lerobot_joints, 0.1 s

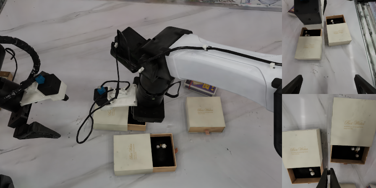R joints 52 115 92 -60 -7 -42, 234 32 87, -1 17 -99, 100 9 0, 7. L joints 10 78 49 -69 47 103, 198 215 131, 4 -73 -68, -100 -3 -2, 92. Camera -111 9 707, 55 4 -83, 8 -100 1
{"right_j1.pos": 52.3, "right_j2.pos": 114.6, "right_j3.pos": 92.0, "right_j4.pos": -59.8, "right_j5.pos": -6.6, "right_j6.pos": -42.2, "right_grip.pos": 7, "left_j1.pos": 10.4, "left_j2.pos": 78.2, "left_j3.pos": 48.6, "left_j4.pos": -68.6, "left_j5.pos": 46.7, "left_j6.pos": 102.6, "left_grip.pos": 99}

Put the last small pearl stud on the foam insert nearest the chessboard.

{"right_j1.pos": 50.9, "right_j2.pos": 118.8, "right_j3.pos": 98.9, "right_j4.pos": -63.1, "right_j5.pos": -6.7, "right_j6.pos": -41.9, "right_grip.pos": 4, "left_j1.pos": 10.4, "left_j2.pos": 78.2, "left_j3.pos": 48.6, "left_j4.pos": -68.6, "left_j5.pos": 46.7, "left_j6.pos": 102.6, "left_grip.pos": 100}
